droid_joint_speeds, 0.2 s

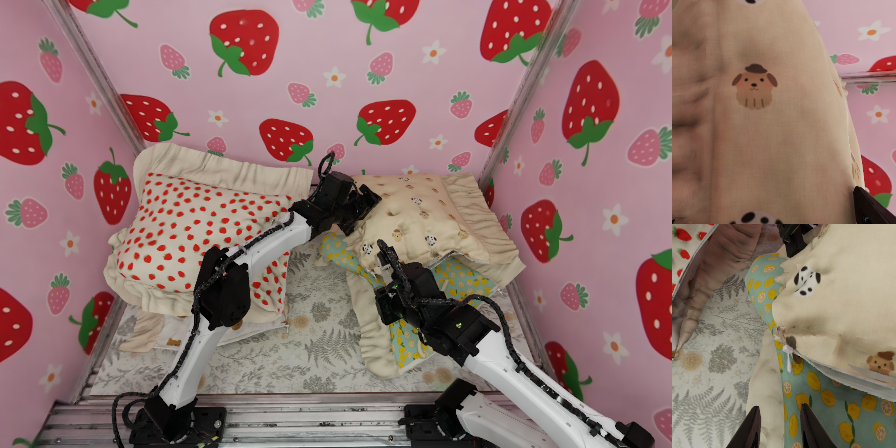R joints 39 49 43 -36 10 9, 234 -157 199, 68 32 -66, 42 -91 -1, 28. L joints -40 138 126 -22 9 -72, 495 -142 179, 54 -64 -55, 17 -55 82, 93. Camera -123 -48 876, 63 0 -78, -1 -100 0

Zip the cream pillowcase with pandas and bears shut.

[0.01, 0.02, 0.01, -0.01, 0.01, 0.03, 0.69, 0.00, 0.00, 0.00, 0.00, 0.00, 0.00, 0.02]
